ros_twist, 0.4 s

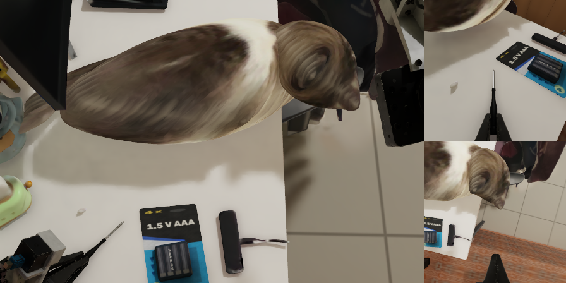R 292 -195 264, 38 2 -92, 4 -100 0, 0. L 248 194 13, 50 -73 -46, -81 -59 6, 8. Camera 98 34 727, 38 -7 -92, -19 -98 0

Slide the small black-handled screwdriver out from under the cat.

right_twist: {linear: {x: 0.000, y: 0.000, z: 0.000}, angular: {x: 0.00, y: 0.00, z: 0.00}}
right_gripper: {position: 0.000}
left_twist: {linear: {x: 0.000, y: 0.002, z: 0.000}, angular: {x: -0.01, y: -0.02, z: 0.00}}
left_gripper: {position: 0.000}
